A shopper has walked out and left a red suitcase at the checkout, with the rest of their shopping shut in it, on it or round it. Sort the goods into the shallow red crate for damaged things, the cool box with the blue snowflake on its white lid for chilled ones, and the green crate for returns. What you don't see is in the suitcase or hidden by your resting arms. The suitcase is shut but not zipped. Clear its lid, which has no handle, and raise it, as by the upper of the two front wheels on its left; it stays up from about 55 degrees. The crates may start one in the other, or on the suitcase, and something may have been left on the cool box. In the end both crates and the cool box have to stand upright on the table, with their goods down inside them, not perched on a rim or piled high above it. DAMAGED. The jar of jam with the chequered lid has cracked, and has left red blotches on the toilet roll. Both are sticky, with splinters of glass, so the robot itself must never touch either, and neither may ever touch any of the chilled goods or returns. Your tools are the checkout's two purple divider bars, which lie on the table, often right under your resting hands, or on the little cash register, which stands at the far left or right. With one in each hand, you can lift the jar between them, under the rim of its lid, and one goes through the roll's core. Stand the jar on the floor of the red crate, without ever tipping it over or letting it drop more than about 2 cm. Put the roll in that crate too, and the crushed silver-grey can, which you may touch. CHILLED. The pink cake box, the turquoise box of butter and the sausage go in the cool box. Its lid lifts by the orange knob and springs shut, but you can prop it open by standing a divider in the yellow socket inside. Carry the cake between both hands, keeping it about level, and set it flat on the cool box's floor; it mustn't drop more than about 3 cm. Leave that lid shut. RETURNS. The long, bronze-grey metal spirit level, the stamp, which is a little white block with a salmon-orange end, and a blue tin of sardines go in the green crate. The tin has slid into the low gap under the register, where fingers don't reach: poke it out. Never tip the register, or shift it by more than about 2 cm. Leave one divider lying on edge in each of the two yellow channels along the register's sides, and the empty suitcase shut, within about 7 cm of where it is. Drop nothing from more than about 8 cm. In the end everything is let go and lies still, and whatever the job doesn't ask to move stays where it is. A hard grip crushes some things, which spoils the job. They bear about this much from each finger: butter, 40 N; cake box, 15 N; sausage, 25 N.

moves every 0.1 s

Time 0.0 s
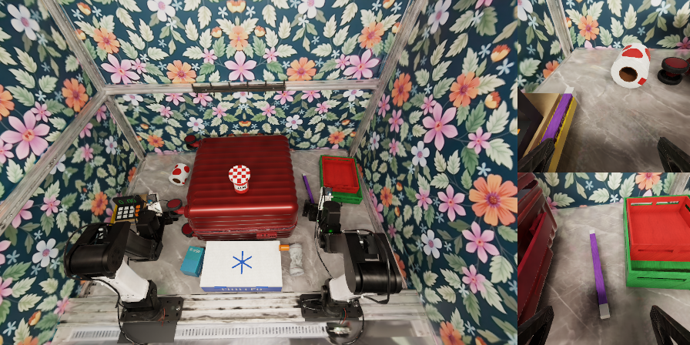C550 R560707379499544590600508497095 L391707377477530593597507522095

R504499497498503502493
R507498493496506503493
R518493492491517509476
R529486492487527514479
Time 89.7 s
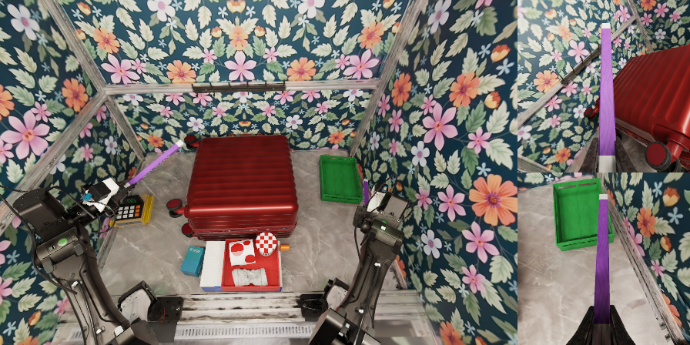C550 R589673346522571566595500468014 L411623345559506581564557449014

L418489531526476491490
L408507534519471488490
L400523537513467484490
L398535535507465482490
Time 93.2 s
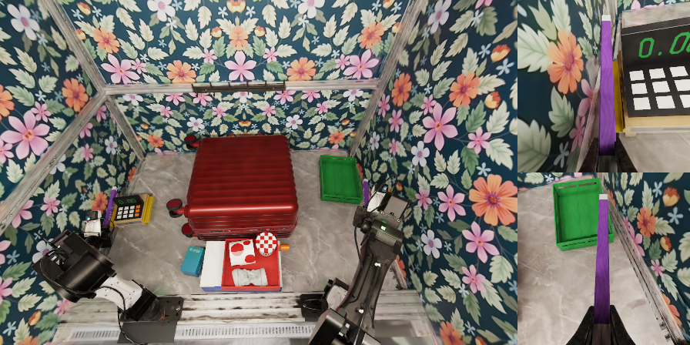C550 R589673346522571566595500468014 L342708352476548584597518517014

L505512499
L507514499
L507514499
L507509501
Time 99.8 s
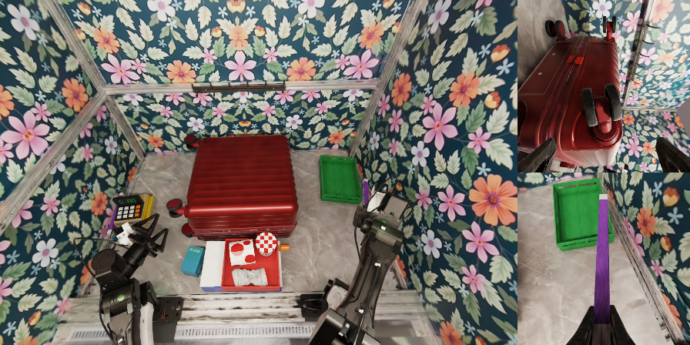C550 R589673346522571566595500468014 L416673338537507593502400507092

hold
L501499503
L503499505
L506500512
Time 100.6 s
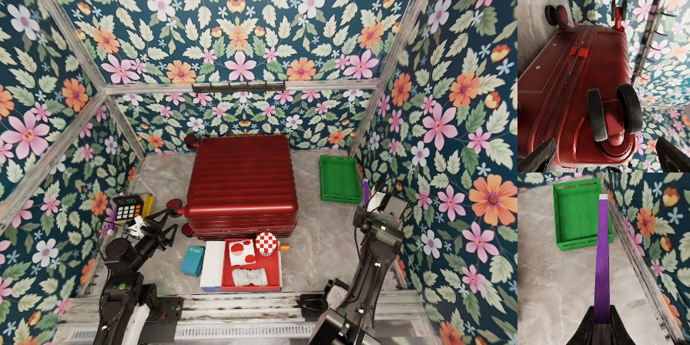C550 R589673346522571566595500468014 L423677346542512590503401511092

L504489538506493500500
L502486533507494500500
L500482526509494499500
L498476517511496499500
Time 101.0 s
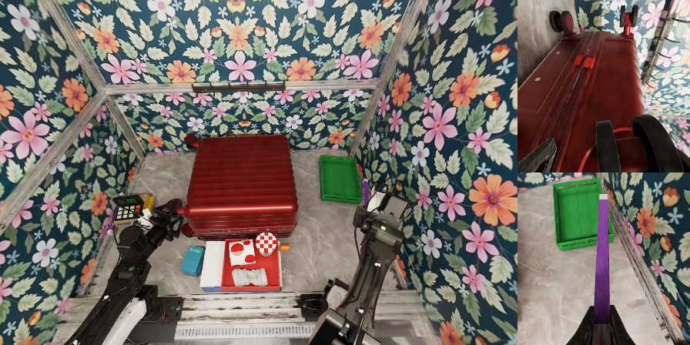C550 R589673346522571566595500468014 L425680355538514591504401514092

L500476511510498499500
L499480507508498499500
L500483504506499499500
L500485503504499499493
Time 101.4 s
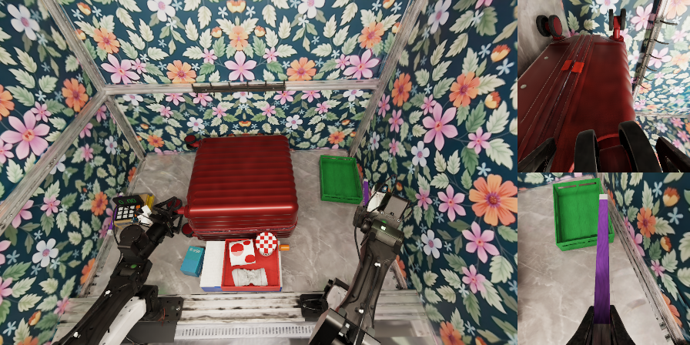C550 R589673346522571566595500468014 L425677357537509592504400509090

L500488502503500499493
L500489502503500499486
L500489502503500499486
L500489502503500499486
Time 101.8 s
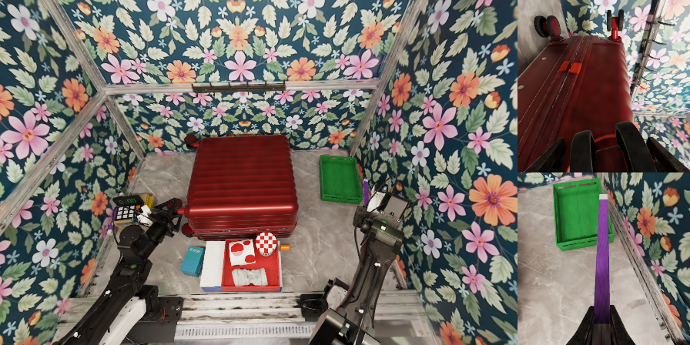C550 R589673346522571566595500468014 L425676357537508593503400508072

L500491502502500500486
L500494501501500500486
L500498500501500500486
L500497500501500500486
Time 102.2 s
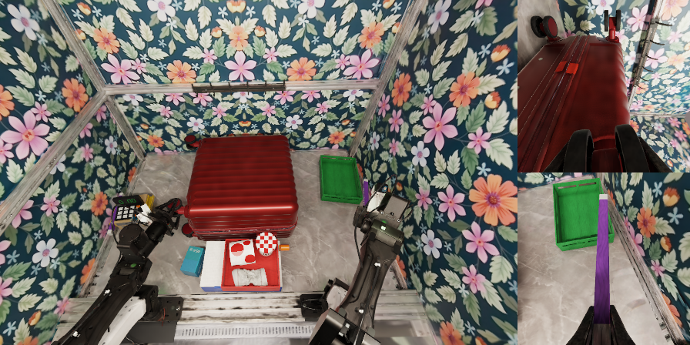C550 R589673346522571566595500468014 L425675357537508593503400507050

L500496500501500500486
L500496500501500500486
L500497500502500501486
L500496500502500502493
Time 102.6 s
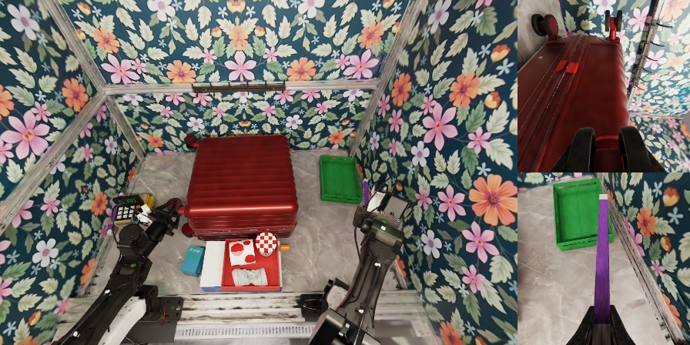C550 R589673346522571566595500468014 L425675357537508593501400508046

L500497500502500502493
L500497500502500502493
L500497500502500502490
L500497500502500502490
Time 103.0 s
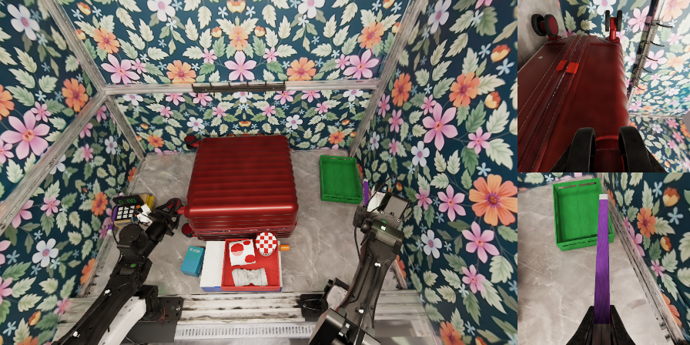C550 R589673346522571566595500468014 L425675357537508593501400508046

L500497500
L500498500
L500498500
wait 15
L500495501
L500492502
L500483504
L500474506
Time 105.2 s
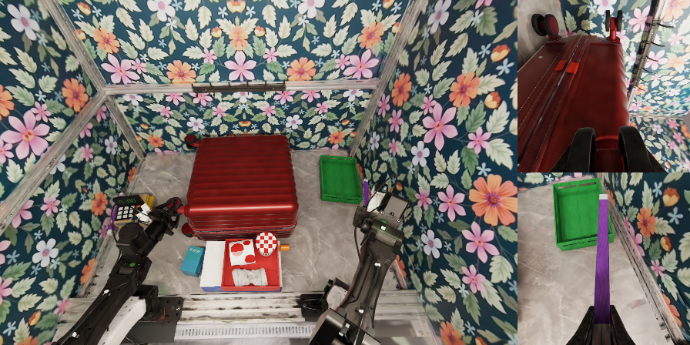C550 R589673346522571566595500468014 L425673358537509593501400509046

L500464508
L500458509503500502490
L500452513
L499449517
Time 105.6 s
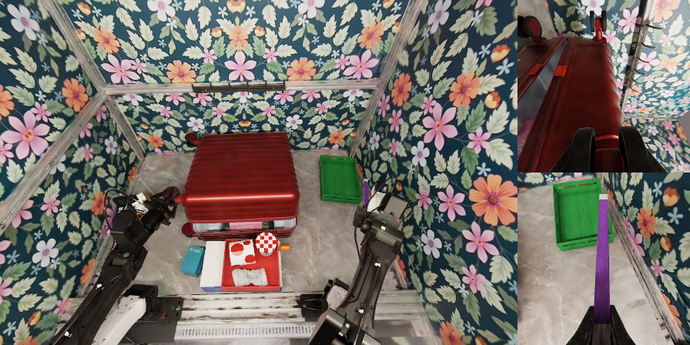C550 R589673346522571566595500468014 L425661362536509593501400509046

L499446520502499502490
L499446522
L500448524
L498448526
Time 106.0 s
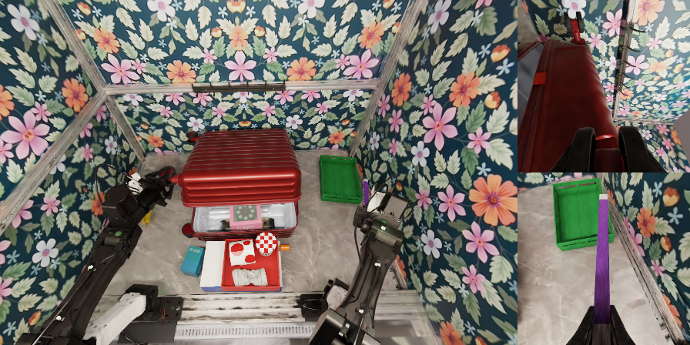C550 R589673346522571566595500468014 L425646369536509593501400509046

L498449529502499501490
L499451530503499501490
L498452532505498500490
L498454534506498499490
